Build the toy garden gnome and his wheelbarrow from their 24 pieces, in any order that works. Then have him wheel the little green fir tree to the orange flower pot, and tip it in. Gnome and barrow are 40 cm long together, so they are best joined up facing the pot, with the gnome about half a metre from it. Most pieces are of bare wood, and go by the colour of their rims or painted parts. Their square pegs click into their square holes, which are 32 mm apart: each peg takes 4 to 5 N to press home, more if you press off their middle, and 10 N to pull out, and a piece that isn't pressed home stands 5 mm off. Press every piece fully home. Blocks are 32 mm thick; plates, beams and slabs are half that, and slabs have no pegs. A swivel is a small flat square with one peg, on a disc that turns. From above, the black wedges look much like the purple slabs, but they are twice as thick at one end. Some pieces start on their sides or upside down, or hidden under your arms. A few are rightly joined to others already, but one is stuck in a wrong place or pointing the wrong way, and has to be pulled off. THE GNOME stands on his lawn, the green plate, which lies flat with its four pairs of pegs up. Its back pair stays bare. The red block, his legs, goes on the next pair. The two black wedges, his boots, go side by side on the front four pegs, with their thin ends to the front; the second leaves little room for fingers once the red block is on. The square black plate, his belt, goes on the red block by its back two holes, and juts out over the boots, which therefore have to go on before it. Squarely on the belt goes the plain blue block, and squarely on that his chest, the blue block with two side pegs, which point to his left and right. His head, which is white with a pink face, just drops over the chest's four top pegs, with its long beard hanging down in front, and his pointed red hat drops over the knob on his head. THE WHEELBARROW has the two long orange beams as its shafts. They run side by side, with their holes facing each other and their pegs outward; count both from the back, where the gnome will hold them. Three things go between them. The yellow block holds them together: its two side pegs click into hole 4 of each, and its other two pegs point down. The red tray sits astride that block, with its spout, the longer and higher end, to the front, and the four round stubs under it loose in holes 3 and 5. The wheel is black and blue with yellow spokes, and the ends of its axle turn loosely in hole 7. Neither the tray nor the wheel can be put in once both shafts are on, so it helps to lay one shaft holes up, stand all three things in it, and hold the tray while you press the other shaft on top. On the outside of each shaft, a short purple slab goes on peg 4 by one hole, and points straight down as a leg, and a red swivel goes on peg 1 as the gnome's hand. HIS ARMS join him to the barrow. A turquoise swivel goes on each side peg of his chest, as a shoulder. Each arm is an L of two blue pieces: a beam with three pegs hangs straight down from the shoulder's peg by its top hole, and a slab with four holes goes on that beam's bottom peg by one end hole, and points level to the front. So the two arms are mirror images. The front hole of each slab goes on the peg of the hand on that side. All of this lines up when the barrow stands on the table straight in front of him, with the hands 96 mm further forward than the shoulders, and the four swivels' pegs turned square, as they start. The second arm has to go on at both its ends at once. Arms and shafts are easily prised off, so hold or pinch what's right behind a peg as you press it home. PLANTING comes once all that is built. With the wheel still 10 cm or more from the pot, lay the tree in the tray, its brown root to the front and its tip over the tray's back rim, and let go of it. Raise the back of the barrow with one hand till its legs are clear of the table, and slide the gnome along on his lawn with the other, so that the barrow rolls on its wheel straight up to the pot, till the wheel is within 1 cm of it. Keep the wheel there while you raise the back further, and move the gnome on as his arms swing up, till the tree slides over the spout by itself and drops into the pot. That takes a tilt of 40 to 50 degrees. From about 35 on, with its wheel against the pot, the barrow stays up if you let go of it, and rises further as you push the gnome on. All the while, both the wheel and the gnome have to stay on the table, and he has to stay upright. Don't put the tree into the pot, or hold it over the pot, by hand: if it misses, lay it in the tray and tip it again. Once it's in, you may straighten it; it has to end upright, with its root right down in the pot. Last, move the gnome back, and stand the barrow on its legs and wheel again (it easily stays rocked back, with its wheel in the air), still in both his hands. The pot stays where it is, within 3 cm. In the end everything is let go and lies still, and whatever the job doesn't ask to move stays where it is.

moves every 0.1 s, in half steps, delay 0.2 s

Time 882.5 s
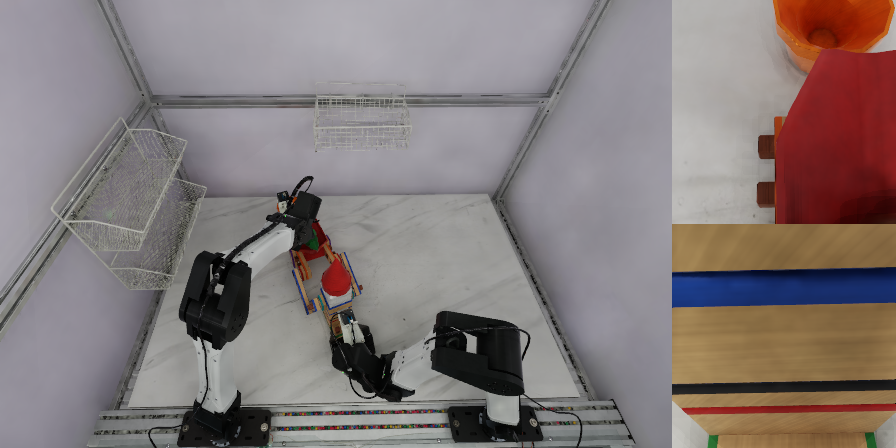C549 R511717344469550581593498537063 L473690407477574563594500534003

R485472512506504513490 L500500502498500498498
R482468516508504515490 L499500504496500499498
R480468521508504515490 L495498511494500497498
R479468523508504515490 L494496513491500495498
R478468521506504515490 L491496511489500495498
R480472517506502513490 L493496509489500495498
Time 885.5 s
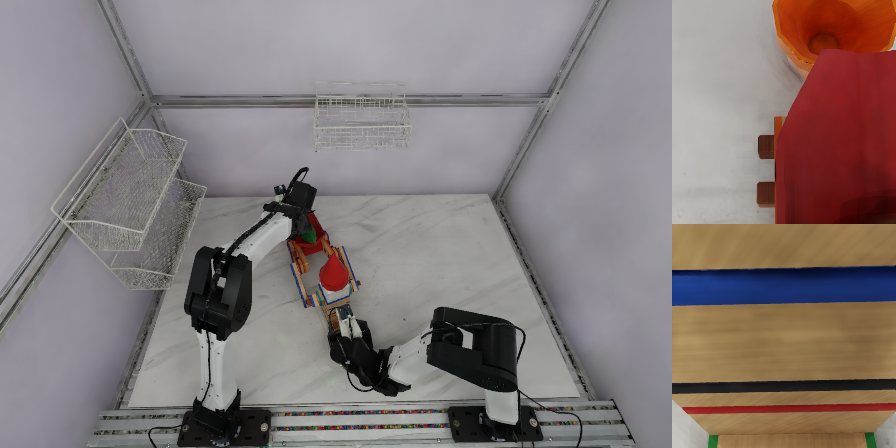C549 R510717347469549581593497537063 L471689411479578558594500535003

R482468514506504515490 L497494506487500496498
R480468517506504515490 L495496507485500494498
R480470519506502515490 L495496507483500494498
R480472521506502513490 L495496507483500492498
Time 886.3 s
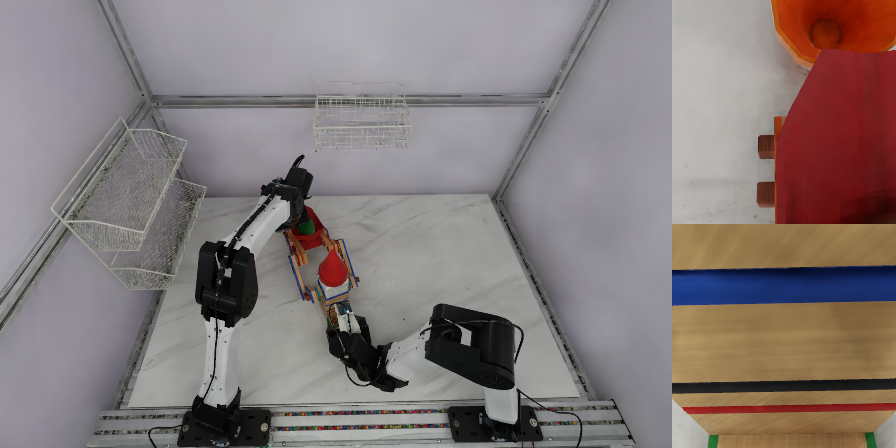C549 R509716350470549582593498536063 L470687413483587546594500534003

R477472523504502516490 L494496503483500492498
R478472517504502516490 L494498501489500495498
R480474517504502516490 L496498501489500495498
R478474519504502514490 L496498501491500495498
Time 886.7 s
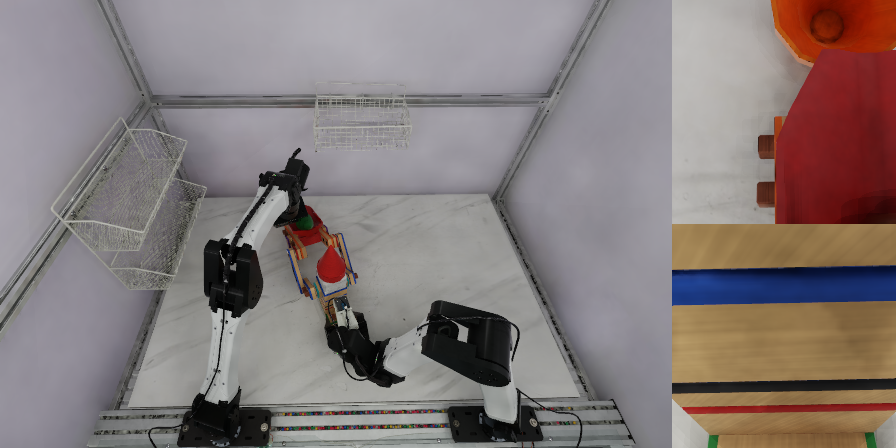C549 R508716353470548582593497536063 L470687415486591539594499535003

R478472521506502513490 L495496505491500495498
R478476517504500514490 L494498503494500497498
R480478515504500512490 L496498502
R481478510504500512490
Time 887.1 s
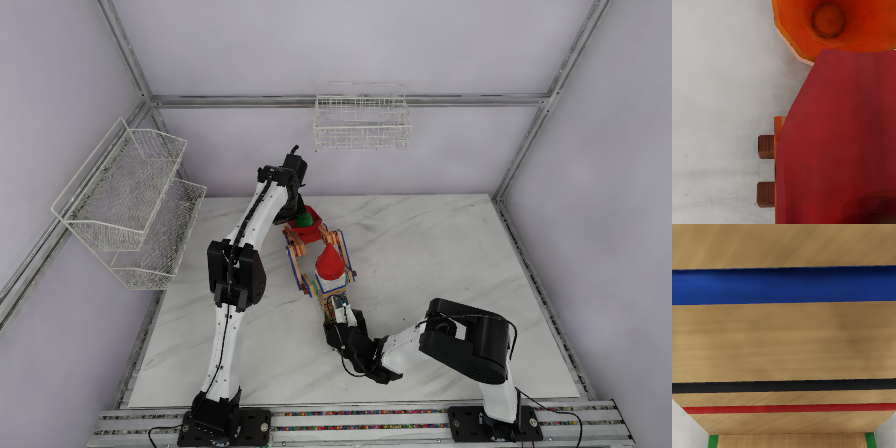C549 R507716355470548582593497536063 L469686416488593534594499535003

R483478508504500512490 L498498502
R483474506504500514490 L498498502
R483474506504500514490 L498498502
R483474506504500514490 L498498502
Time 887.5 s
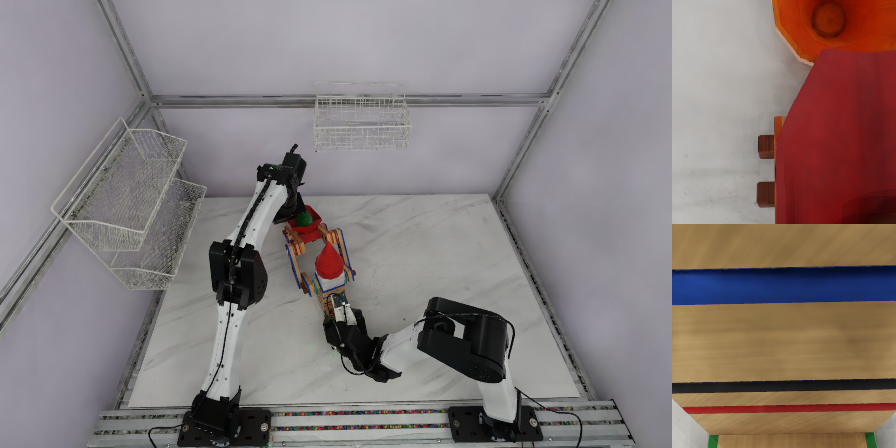C549 R507717356470549582593497536063 L469686416489593534594499535003

R483474506504500514490 L498496502
R483474506504500514490
R483474506504500512490
R483474506504500512490
R483474506504500512490
R483474506504500512490
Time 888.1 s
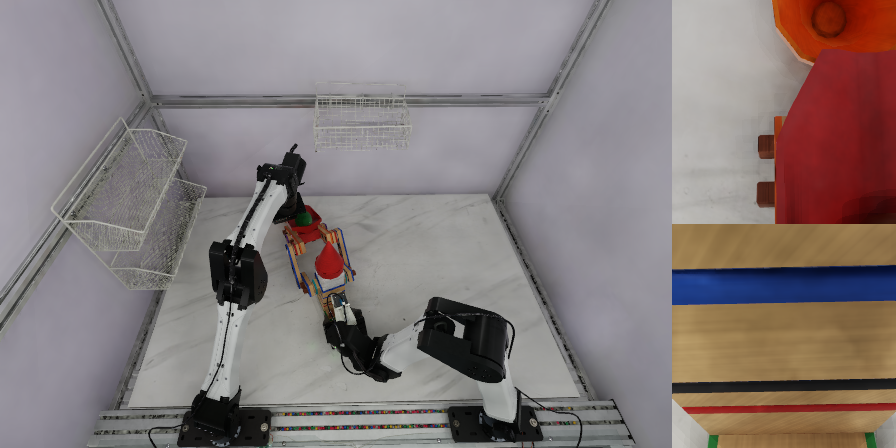C549 R507717356470549582593497536063 L469686416489594534594499535003

R485474506504500512490
R485476506505500511490
R487476506505502511490
R487476506505502511490
R487476506505502511490 L500498500502500502514
R487476506505502511490 L500498500502500500514
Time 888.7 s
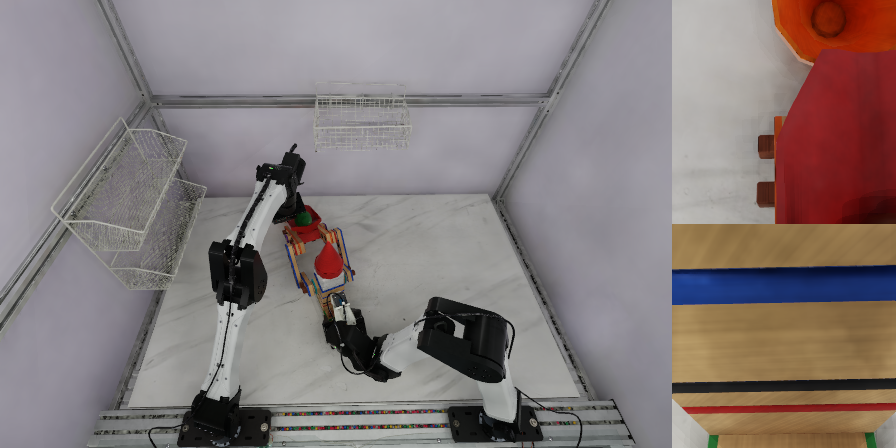C549 R507716356469549582593498536063 L469686416489594533594498535003

R487476506505502511490 L500498500502500500511
R487476506505502511490
R489478505503502510490
R491480505503502508490
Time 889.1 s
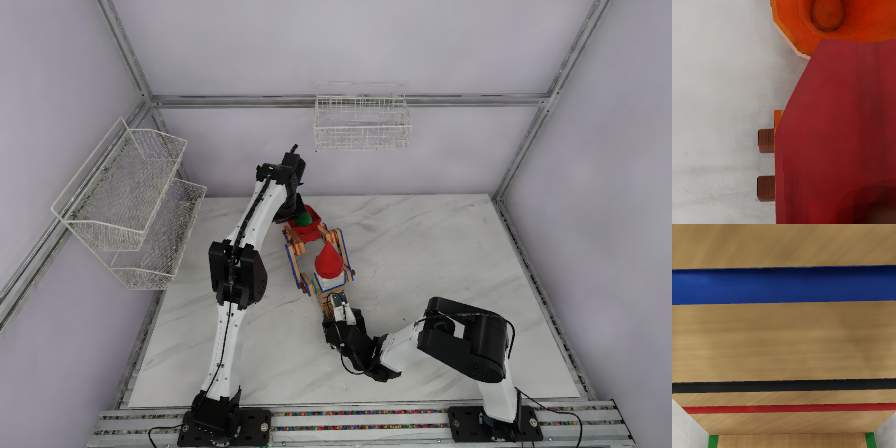C549 R507716356469549582593498536063 L469687416490594533594499533015

R493482505503502508490
R493484505503500506490 L498496502
R493484505503500506490 L498494500
R492484503503500506490 L498496500
